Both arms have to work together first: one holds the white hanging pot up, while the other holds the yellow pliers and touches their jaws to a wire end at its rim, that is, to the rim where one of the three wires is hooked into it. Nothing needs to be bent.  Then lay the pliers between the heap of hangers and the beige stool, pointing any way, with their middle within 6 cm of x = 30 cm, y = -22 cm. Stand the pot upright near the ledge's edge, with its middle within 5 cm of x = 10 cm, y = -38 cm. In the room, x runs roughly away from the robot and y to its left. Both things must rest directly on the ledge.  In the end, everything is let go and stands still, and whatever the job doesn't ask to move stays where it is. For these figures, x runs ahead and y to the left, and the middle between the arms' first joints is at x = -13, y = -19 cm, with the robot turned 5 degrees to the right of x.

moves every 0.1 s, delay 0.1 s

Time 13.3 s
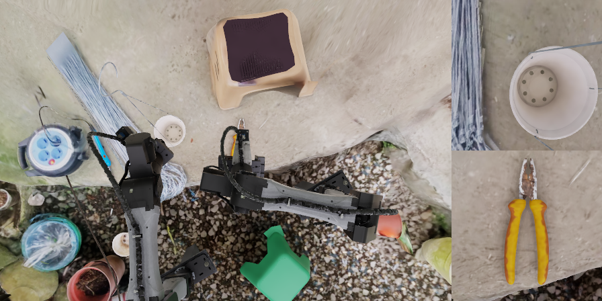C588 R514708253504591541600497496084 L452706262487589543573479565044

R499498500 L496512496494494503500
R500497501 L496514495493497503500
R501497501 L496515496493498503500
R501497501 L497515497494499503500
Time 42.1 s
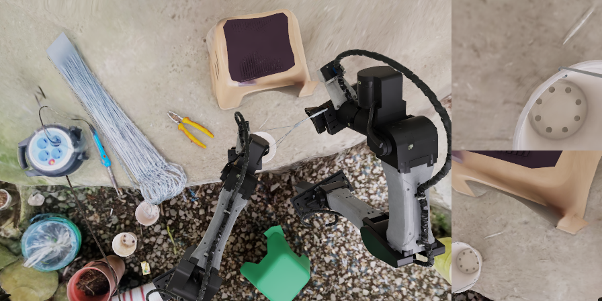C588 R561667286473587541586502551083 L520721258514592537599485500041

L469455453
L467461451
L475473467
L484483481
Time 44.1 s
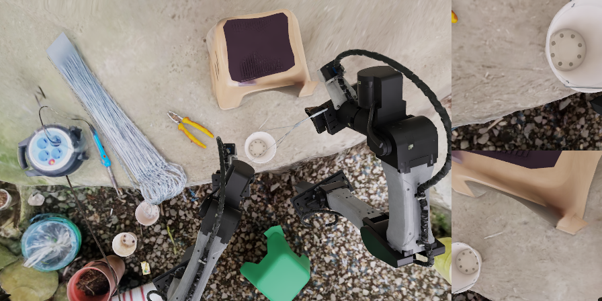C588 R561667286474587541586502551083 L511707243514592536599485499041

hold
hold
hold
hold
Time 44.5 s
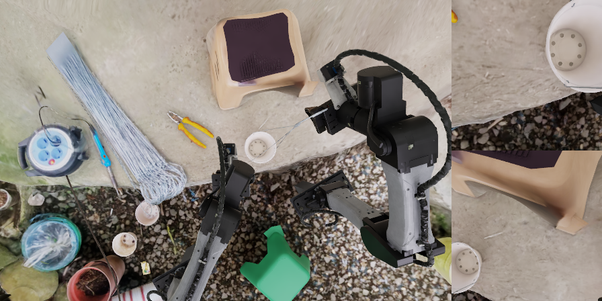C588 R561667286474587541586502551083 L511707243514592536599485499041

hold
hold
hold
hold
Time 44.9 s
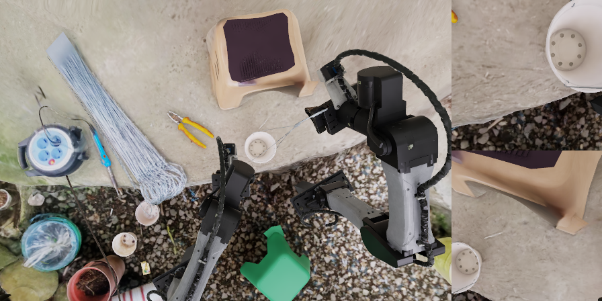C588 R561667286474587541586502551083 L511707243514592536599485499041

done
